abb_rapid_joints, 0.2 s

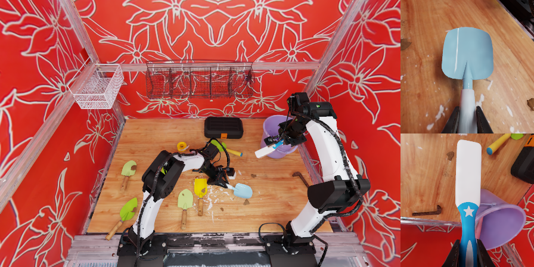R joints 2 100 116 -92 3 -107, 343 -298 281, 26 -3 -97, 91 33 23, 21. L joints -40 124 80 -32 48 66, 253 -64 42, -34 -69 -64, -92 39 7, 20. Camera -129 63 894, 64 0 -77, -1 -100 0
T_ROB_R: MoveAbsJ [2.2,99.9,115.8,-91.5,3.1,-107.0], vmax, fine, tool0;
T_ROB_R: g_MoveTo 21.4;
T_ROB_L: MoveAbsJ [-39.7,124.3,79.5,-31.6,48.5,66.0], vmax, fine, tool0;
T_ROB_L: g_MoveTo 20.1;

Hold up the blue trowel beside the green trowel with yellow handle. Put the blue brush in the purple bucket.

T_ROB_R: MoveAbsJ [-2.7,103.5,123.6,-90.7,2.4,-106.6], vmax, fine, tool0;
T_ROB_R: g_MoveTo 0.0;
T_ROB_L: MoveAbsJ [-40.5,120.9,72.8,-16.1,44.9,52.2], vmax, fine, tool0;
T_ROB_L: g_MoveTo 0.0;
